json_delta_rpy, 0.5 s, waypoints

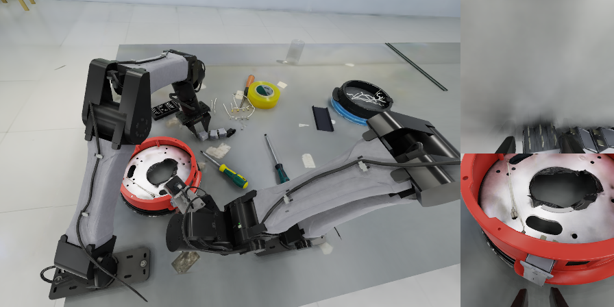R 104 42 57, 61 46 -65, 60 -80 0, 20. L 389 -31 24, -18 -24 -95, 43 -89 14, 40. Camera -80 1 555, 55 -18 -81, -19 -98 9

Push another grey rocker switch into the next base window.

{"right": {"position": {"x": 11.4, "y": 5.5, "z": 4.1}, "rotation": {"roll": -0.4, "pitch": 0.2, "yaw": -0.2}, "grip": 0.03}, "left": {"position": {"x": -2.8, "y": -1.9, "z": -1.7}, "rotation": {"roll": 0.3, "pitch": 0.3, "yaw": -0.4}, "grip": 0.19}}
